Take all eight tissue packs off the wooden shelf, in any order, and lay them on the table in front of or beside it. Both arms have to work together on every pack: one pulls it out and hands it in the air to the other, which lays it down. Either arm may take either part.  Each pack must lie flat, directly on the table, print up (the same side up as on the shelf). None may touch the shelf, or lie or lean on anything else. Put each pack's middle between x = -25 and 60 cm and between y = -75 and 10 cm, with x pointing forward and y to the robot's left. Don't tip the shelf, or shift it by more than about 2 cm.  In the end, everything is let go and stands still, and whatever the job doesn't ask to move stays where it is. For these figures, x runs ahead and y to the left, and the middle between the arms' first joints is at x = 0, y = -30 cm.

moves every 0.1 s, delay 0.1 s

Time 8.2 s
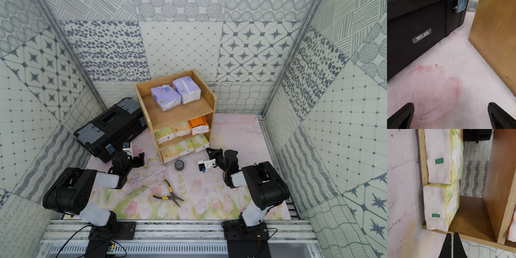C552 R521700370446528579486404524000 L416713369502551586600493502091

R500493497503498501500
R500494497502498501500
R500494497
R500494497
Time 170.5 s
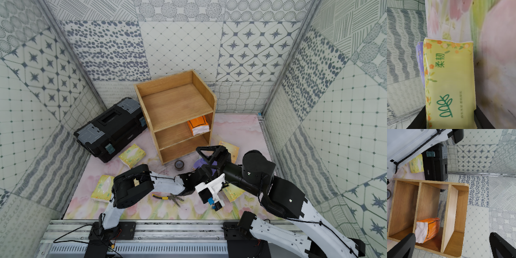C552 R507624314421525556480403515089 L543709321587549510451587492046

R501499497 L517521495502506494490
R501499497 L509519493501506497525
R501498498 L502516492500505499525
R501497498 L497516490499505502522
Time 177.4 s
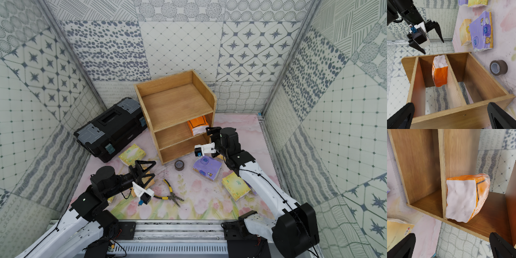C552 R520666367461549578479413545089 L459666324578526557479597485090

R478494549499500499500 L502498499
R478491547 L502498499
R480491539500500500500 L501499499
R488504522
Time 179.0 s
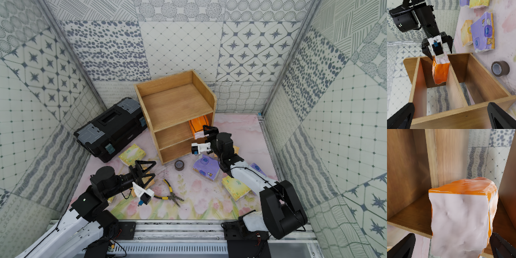C552 R517673377459531586487405528090 L459665323579524556480597486090

R487475518520509510500
R489494516512509506500
R492511509503506502500
R500505503500504500500
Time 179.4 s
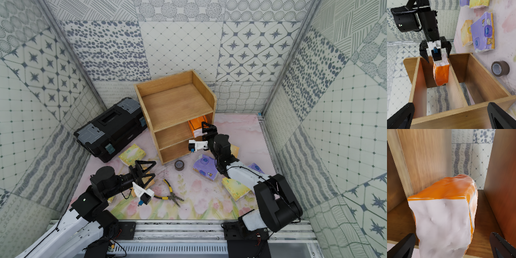C552 R514669380463517591494401516090 L459665323579524556480597486090

R500499502
R498499502
R497499501
R496499501
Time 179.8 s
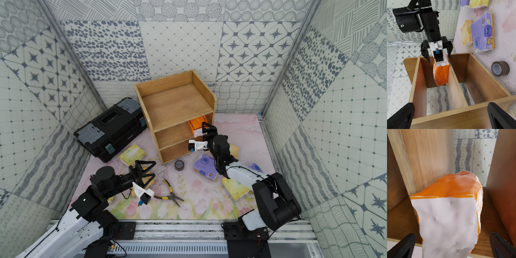C552 R515670381465517592494401516090 L459665323579524556480597486090

R496499501
R496499501
R496499501
R496499501
R496499501
R496499501
R497499501
R498498501
R499497501
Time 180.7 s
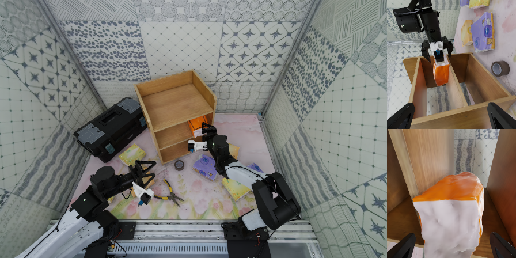C552 R514670381465517592494402516090 L459665323579524556480597486090

R499497501
R501494496496499499500
R503490491492497497500
R505486486485496494500
R506480483481494492500
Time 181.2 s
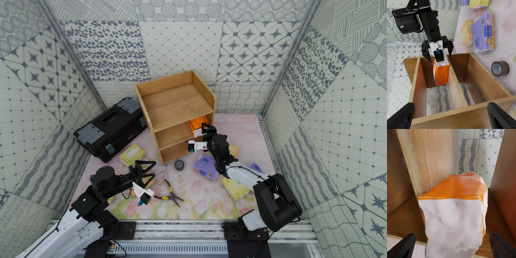C552 R515670380466522591492402521090 L459665323579524556480597486090

R503488491478493491500
R501504500475493490500
R499519506476494489500
R497527509477494489500
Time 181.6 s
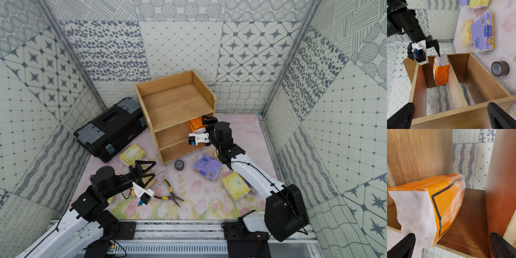C552 R515658381463534587488406532090 L459665323579524556480597486090

R499538502482495491500
R501542497488496494500
R503545493493496497500
R502548494495497498500
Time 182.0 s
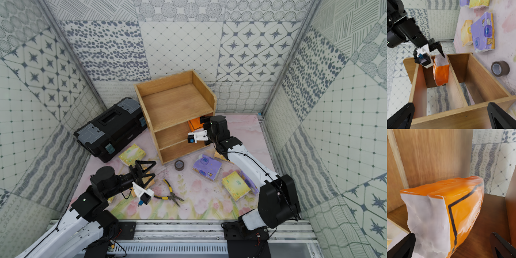C552 R514667383464549580481413545090 L459665323579524556480597486090

R503533494499497499500
R504520492502497500500
R508519483503497501500
R511518476504497502500
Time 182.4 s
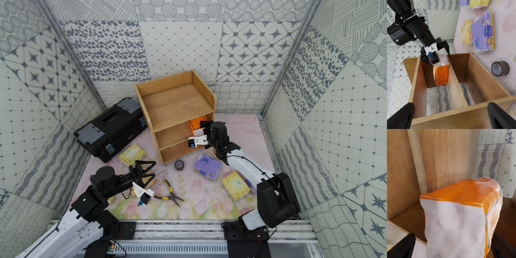C552 R514672382463544582483410540090 L459665323579524556480597486090

R512515475506497503500
R510512479508498504500
R506491488512498505500
R503469493515498506500
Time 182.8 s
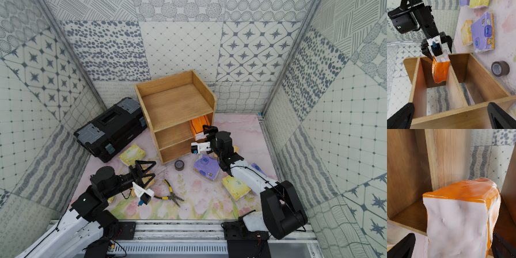C552 R516673377461534585487406531090 L459665323579524556480597486090

R494469509517503507500
R487474522521508509500
R490494519512508506500
R495507511504506502500
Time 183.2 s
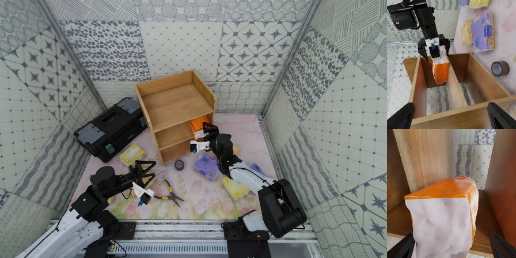C552 R514669379461519590493402518090 L459665323579524556480597486090

R504497503502504501500
R505494501502503501500
R503496500
R502496500
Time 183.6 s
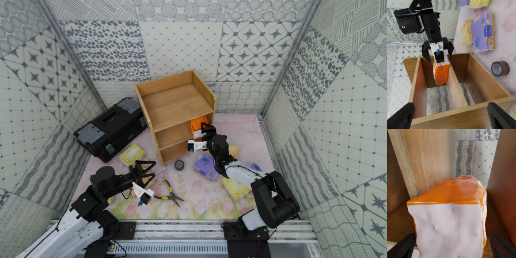C552 R514671381464517592494402516090 L459665323579524556480597486090

R501496500
R501496500
R501496499
R501496499
R501496499
R501496499
R501496499
R501496499
R501496499
R501497499
R501497499
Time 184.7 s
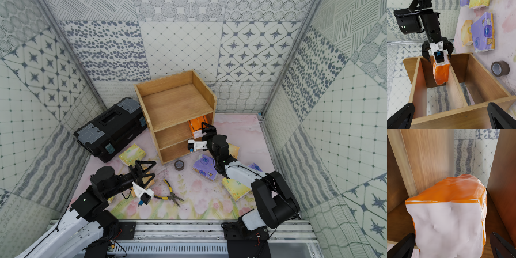C552 R514670381465517592494401516090 L459665323579524556480597486090

R500498500
hold
hold
R499499503 L507503500502500498500
R498499506 L515505499503499496500
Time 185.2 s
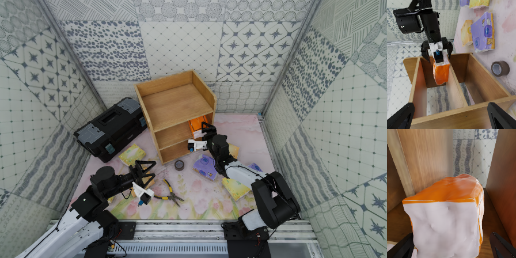C552 R514670381465517592495401516090 L460665323579524556480597486090

R498498505500500500460 L526507498507498491500
R498498505500500500460 L532503502510495486500
R498499505500500500460 L534496509513492482500
R498497505501500500460 L533484515515489479500
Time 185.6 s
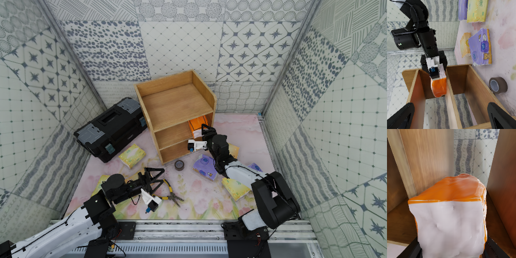C552 R514670381465517592494401516065 L468672319584521551482598489090

R498496505501500501460 L526469523515489479500
R498496505501500501460 L520457527514489480500
R498496505 L508464522509491486500
R498496505 L502473515505494491500
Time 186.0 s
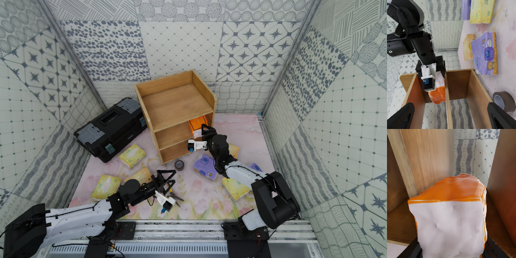C552 R514670381465517592494402517064 L480678322583512555489599494090

R501491494 L499479510503495494500
R504487483 L500485508502496496500
R510483464 L500485508502496496500
R514481447 L500485508502497496500
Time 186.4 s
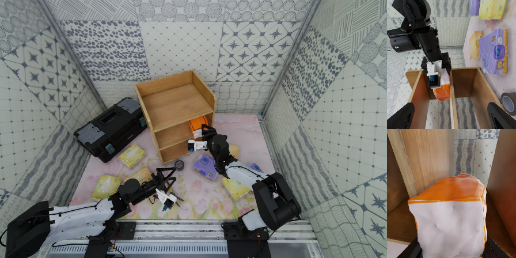C552 R515669379465518592494402517064 L480676323582509557493600496090

R517486439 L500485508503497496500
R517494439 L500485507503497497500
R516506438498499498490 L501486507503497497500
R515513437497497497490 L501487507502497497500
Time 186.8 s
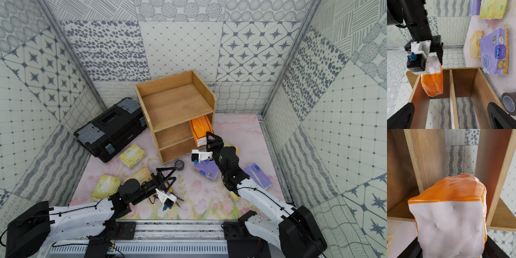C552 R519662360463513592496401512064 L480675323582508557493600496090

R499520440496484497490 L500486507502497497500
R485525444496472496490 L500486507502497497500
R468531450495460495490 L500486507502497497500
R455534450495451493490 L500486507502497497500
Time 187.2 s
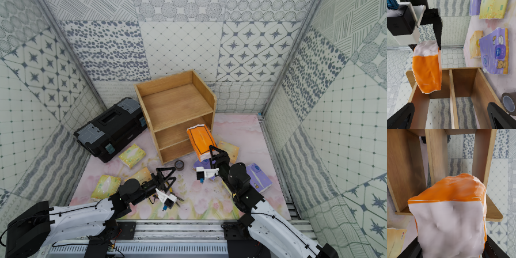C552 R519663342450512586495401511064 L480675323582508557493600496090

R458527457496456494490 L500486507502497497500
R463518461499461496490 L500488506502498497500
R476511471500473498490 L500493504
R487507481501483499490 L499497503
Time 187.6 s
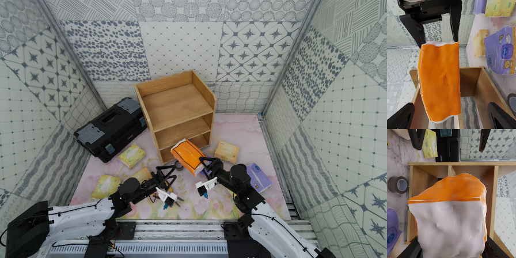C552 R509670332423519561487402513064 L481673324581506558495600497090

R494504488502490500490 L499498502
R496503492502494500490 L499499502
R498502494502496500490 L499499502
R498501495502497500490 L499499502
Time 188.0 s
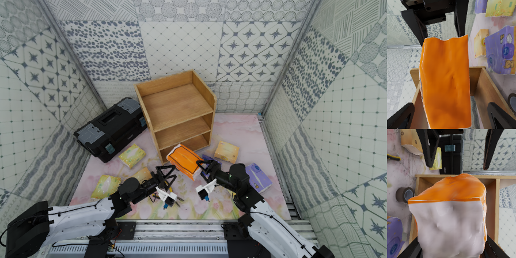C552 R507671329418520554485402514064 L481672324581505558496600497090

R499501495503497500490 L499499502
R499501496503497500490 L499499502
R499501496502497500490 L499499502
R499501496503497500490 L499499502
R498501495503497500490 L499499502
R498501496503497500490 L499499502
R499501496503497500490
R500500497503497500490
R499500496503497500490
R499500496502497500490
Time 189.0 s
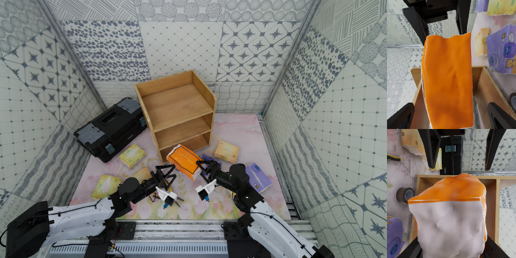C552 R507672329418520554485402514064 L480672325581505559496600497090

R499500496502497500490
R499500496502497500490
R499500497502498500490 L501500501500498501500
R500500498 L502499503500496501500
R500499499501499500490 L503498505500494501500
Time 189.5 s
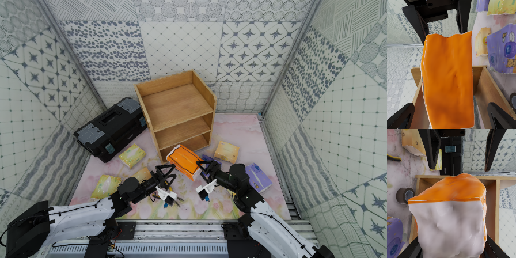C552 R506672329418520553485402514064 L480672325580505560496600497090

R501498499500500500490 L504497506500493501500
L508498509499495501500
L511498511499496501500
R501497499 L515498514499498501500
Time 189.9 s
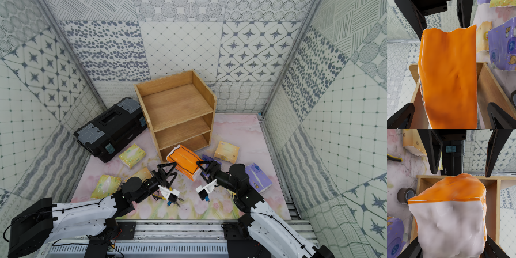C552 R506672329418521553485402514064 L482672328577506564495600497090

R501496499 L517497515499499501500
R500496500 L516497513
R500497500 L513496510499500501500
R500497500 L507497506
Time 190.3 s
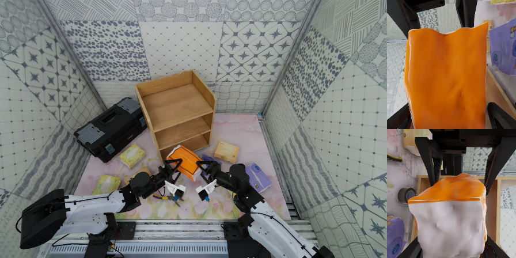C552 R507672329418521553484402515064 L488672332576509565493600495090

R500497500 L503498502
R500497500 L501503500
R500497500 L501505499
R500497500 L501505499
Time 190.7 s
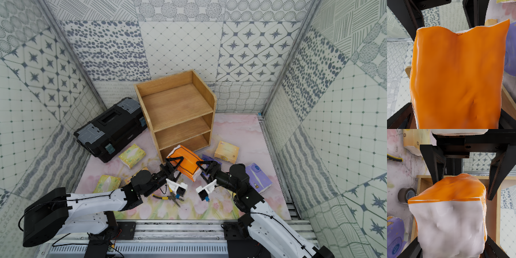C552 R507672329418521553484402515064 L489670333576507565494600496090

R500497500 L501505499
R500497500 L501505499
R500497500 L501505499
R500497500 L501505499
R500497500 L501504499
R500498500 L501502500
hold
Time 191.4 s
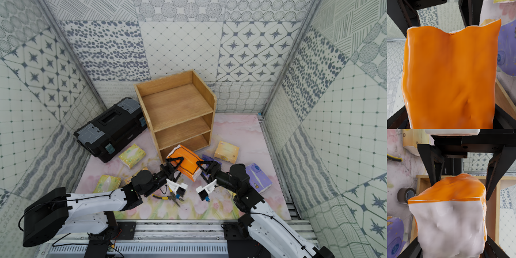C552 R507672329418521554485402514064 L489671333575509565493600495090

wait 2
L501500499499499499500
L501500499497499497500
L501500499498499497460
L501499500499499498460
L501498500500499499460
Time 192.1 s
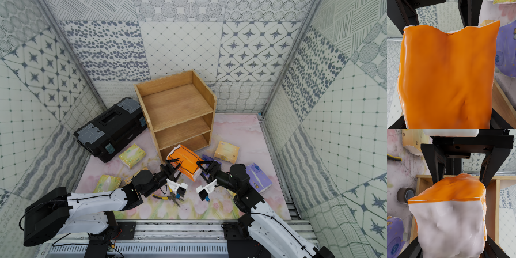C552 R507672329418520554485402514063 L489672333575510565494599492068

R499500499501499500460 L501497500500499498460
R499500499501499500460 L501497500500499498460
R499500500501499500460 L501497500500499499460
R500500499501499500530 L501497500
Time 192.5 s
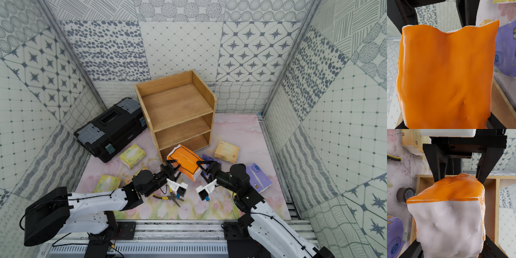C552 R507672329418520554485402514062 L489672333575510565494599492062

R500500499501499500530 L501497500
R500500498501499500526 L501497499
R501505498 L501493499501500497490
R508507493 L501492499502500497490
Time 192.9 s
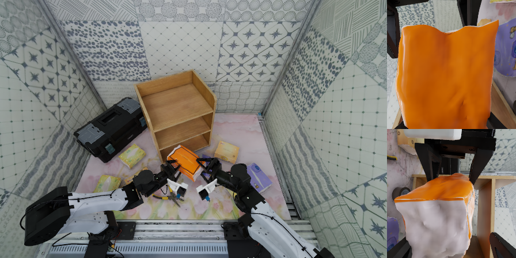C552 R507670329418518554487402512090 L489673333574512566493599490063

R515508488 L501493499502500498490
R527504482497500497500 L501494499
R534505477495500496500 L500497499
R528496484492501494500 L490501491
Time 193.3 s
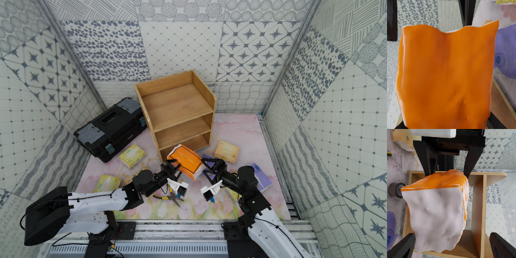C552 R514664327419513558489401507090 L489672333575510566495599491063

R517489491488500492500 L481498483
R506494498485499492500 L480502469501500501490
R503502502484500492500 L484507460499499503490
R502519502485501493500 L509522458495497509490
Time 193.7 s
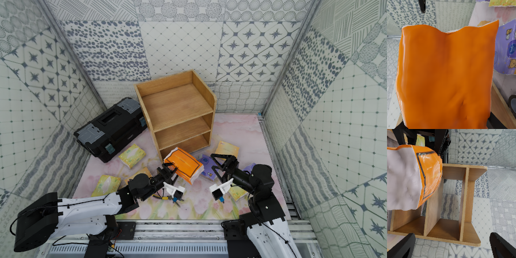C552 R520650325422512561488401504090 L486672327575511565494599490063

R500526500486500494500 L528538461490494514490
R500529499488500495500 L541550466487491518490
R501526500490501496500 L546546470487488517490
R501523501491501496500 L535540484491487510490
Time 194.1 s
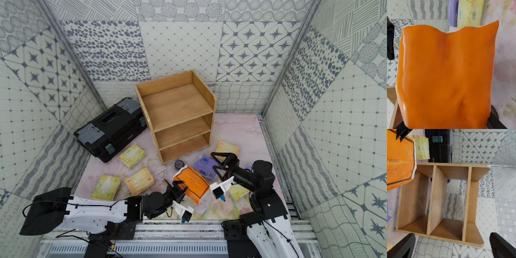C552 R520650325422517560485402509090 L497686311573532561474595481063

R501522501492501497500 L525541495493488505490
R501522501492501497500 L510542507496490502490
R501521501492501497500 L505537511498493499490
R501521501492501497500 L507523512500495494490
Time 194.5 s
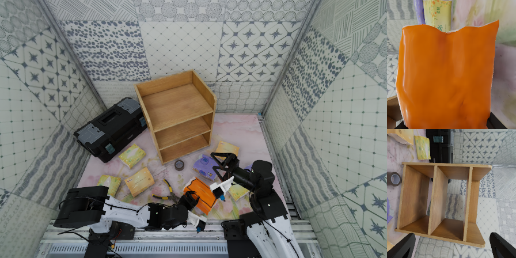C552 R520650325422518560485402510090 L506703306563547562462588472063

R501521501492501497500 L508515512501496491490
R501521501492501497500 L505507508501498493529
R501521501492501497500 L500503505501499496529
R501520501493501497500 L495502502501500500523
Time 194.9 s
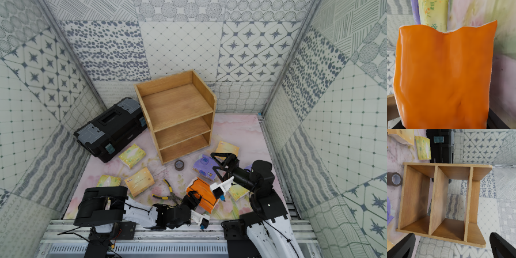C552 R520651325422518560485402510090 L509708309563543564469590470067

R500517501494500497500 L494503500
R500513501496500498500 L488502494499500503500
R500511501497500498500 L482500488498500504500
R500509501 L475493483497500505500
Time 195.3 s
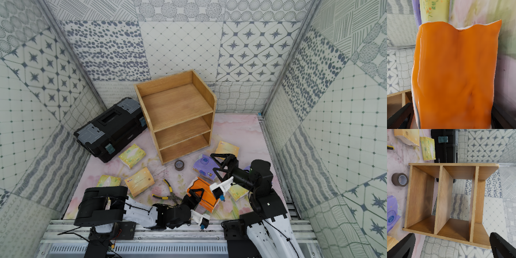C552 R521653325423522560483403515090 L509708309564542564470591470090

R500508501 L472485480497500505500
R500508501 L475470485498499504500
R500507501 L477461491500498505500
R500507501 L480464496501498506500
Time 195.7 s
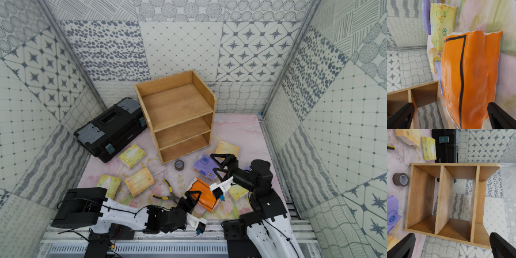C552 R521654325423523559483403515090 L505698303565544562470590467090

R500507501 L485466498502498505500
R500507501 L487485499502499506500
R500507501 L488501500502499507500
R500507501 L490507500501499506500
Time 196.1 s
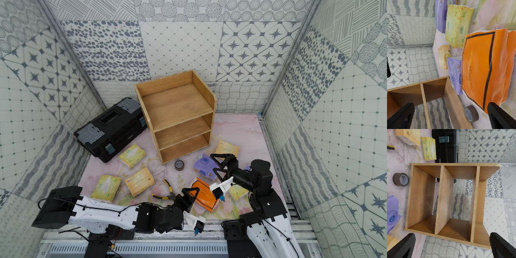C552 R521654325423523559483403515090 L503686302564543563471590468090

R499507501 L492505500501499505500
R499507500 L494503499501499503500
R500506500 L495501499
R500506500 L496500499
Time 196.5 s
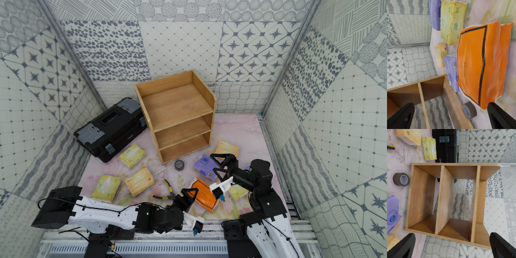C552 R521654325423523559483403516090 L501688302562546564468589468090

R500506500 L497500500
R500505500 L497500500
R500506501 L497500500
R500505500 L497500500
R499505500 L497500500
R499505500 L497500500
R500505500 L497500500
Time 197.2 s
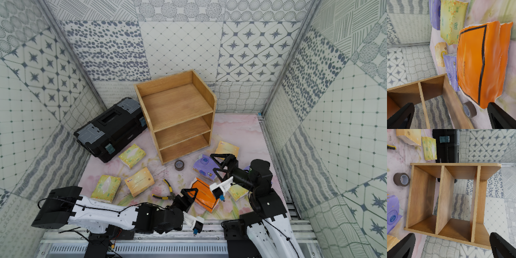C552 R521654325423523559483403516090 L501688302562545564468589468090

R500505500 L498499500
R500505500 L498499500
R499505500
R500505500
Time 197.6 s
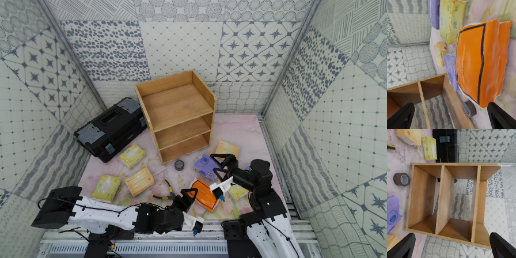C552 R521654325423523559483403516090 L501688302561546564467589468090

R500505501
R500505500
R500505500
R499505500
R499505500
R499505500
R500505500
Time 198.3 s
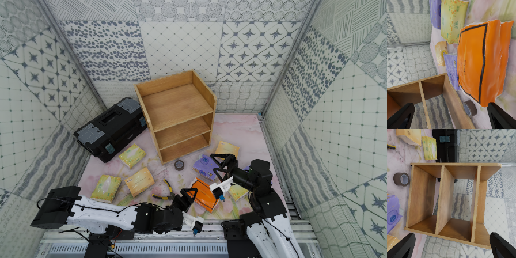C552 R521654325423524559482403516090 L501688302562545564468589468090

R500505500
R500505500
R500505500
R500505500
R500504500
R500502500
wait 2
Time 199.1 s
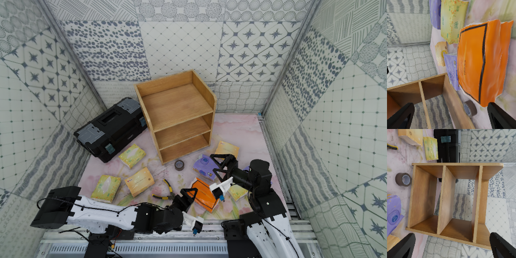C552 R521655325423524559482403517090 L501688302562545564468589468090

hold
hold
hold
hold
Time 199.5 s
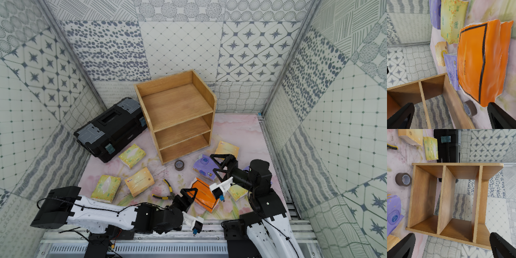C552 R521655325423524559482403517090 L501688302562545564468589468090

done
